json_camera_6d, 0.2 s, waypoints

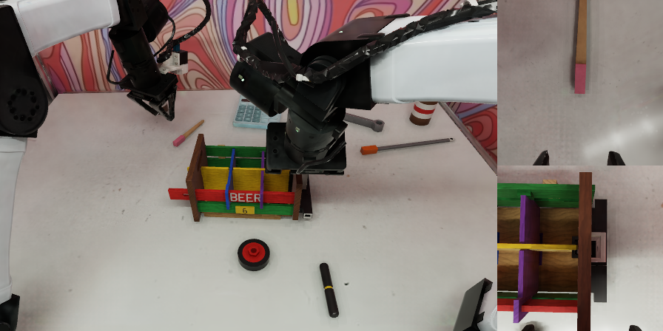R 80 0 510, 6 31 95, 100 2 -7, 55. L -186 -115 702, 12 59 80, 87 32 -37, 37. Camera 495, -3 -74 -68
{"right": {"position": [0.080, 0.000, 0.510], "rotation": [0.038, -0.952, 0.303, 0.998, 0.019, -0.066], "gripper": 0.055}, "left": {"position": [-0.186, -0.115, 0.702], "rotation": [0.472, -0.739, 0.480, 0.873, 0.318, -0.370], "gripper": 0.037}}

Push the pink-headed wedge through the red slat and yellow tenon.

{"right": {"position": [0.080, 0.000, 0.510], "rotation": [0.039, -0.952, 0.304, 0.998, 0.020, -0.067], "gripper": 0.056}, "left": {"position": [-0.179, -0.086, 0.740], "rotation": [0.480, -0.733, 0.482, 0.869, 0.322, -0.376], "gripper": 0.038}}
